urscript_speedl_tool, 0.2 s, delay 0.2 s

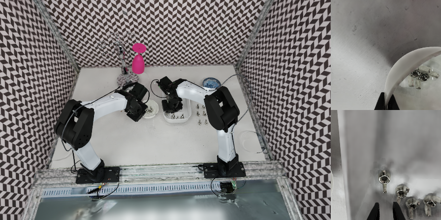R 34 834 508, -12 99 7, 97 10 20, 19. L -123 823 478, 18 96 21, 60 -27 75, 6. Camera 891, 1 85 53, 100 -1 0

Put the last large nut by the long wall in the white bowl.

speedl(in_tool([0.000, 0.000, 0.000, 0.00, 0.00, 0.00]), a=5) # right
rq_move(201) # right
speedl(in_tool([0.000, 0.000, 0.000, 0.00, 0.00, 0.00]), a=5) # left
rq_move(255) # left
